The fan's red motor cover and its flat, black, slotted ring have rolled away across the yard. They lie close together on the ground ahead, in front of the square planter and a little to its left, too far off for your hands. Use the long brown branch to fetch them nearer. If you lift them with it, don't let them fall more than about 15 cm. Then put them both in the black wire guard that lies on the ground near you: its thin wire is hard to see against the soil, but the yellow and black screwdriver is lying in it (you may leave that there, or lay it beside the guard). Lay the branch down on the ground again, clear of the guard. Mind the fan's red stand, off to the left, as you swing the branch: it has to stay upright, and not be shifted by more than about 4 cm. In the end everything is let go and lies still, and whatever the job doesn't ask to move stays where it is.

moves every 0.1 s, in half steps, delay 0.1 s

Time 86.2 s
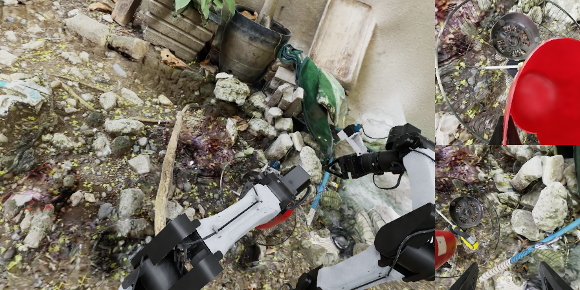C545 R641629370478587544589500546070 L581658342517586547595499468004

L493520494492498498497
L497524497
L498518499
L502504501
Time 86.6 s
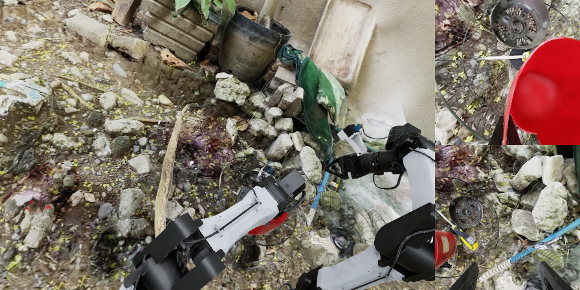C545 R641629370478587544589500546070 L580662341516588545595499468004

L500500500499500496533
L499500498497500497533
L496498499497500497522
L498494499
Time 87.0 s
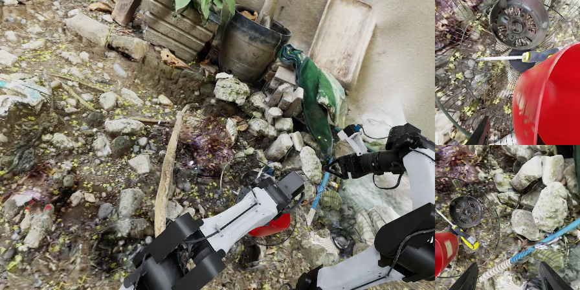C545 R641629370478587544589500546070 L580663341516588545595499468036

L498494499
L498494499
L496494499
L496494499
L493474488
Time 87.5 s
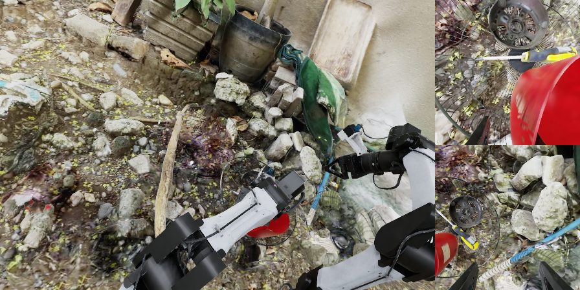C545 R641629370478587544589500546070 L580663341517588545595498468036

L490450477
L485430469
L479412461
L465398460503498497534
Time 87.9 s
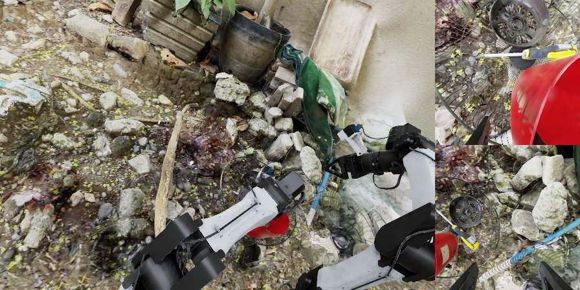C545 R641629370478587544589500546070 L579659339516588544595498469036

L453398460502496499534
L422404467504490499519
L398410477508486502500
L378416484510484503500
